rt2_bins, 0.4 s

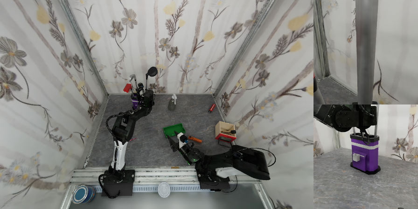R 204 -39 191, 83 55 3, 56 -83 0, 54. L 566 213 250, 82 57 -2, 57 -82 3, 11. Camera -112 73 897, 63 -2 -78, -1 -100 1

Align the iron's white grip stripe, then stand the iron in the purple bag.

0 128 128 128 128 128 128 112 128 128 127 127 127 128 255
